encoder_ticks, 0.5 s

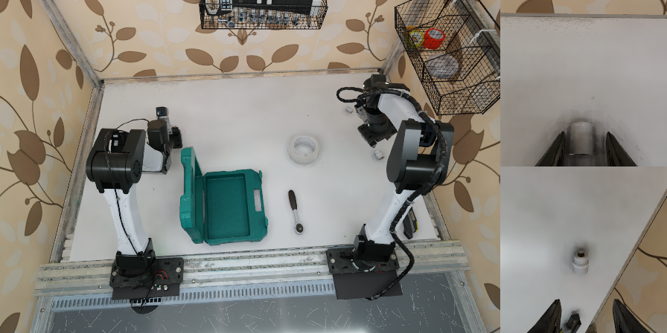R joints -8 108 82 -60 23 -27, 353 -422 94, 1 -39 -92, 32 -87 38, 46. L joints -5 120 47 44 -5 -3, 491 276 20, 87 1 -48, 1 -100 0, 38. Camera -175 31 917, 49 -3 -87, -6 -100 0
1957,3279,2987,1362,2312,1739,46,1986,3414,2581,2546,1989,2010,38

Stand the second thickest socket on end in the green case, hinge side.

1956,3307,2982,1347,2306,1734,46,1986,3414,2581,2545,1989,2010,38
